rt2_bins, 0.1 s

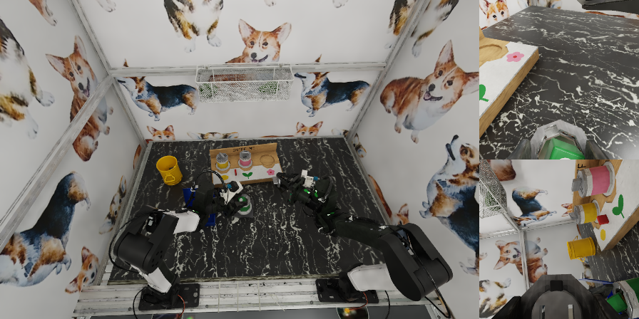R 347 -98 185, 71 69 -13, -17 0 -98, 54. L 321 46 97, 39 -85 -35, -91 -42 0, 45. Camera -119 58 878, 64 -1 -77, -3 -100 -1

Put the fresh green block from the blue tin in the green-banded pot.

0 128 128 128 128 128 128 137 128 128 136 126 134 130 124
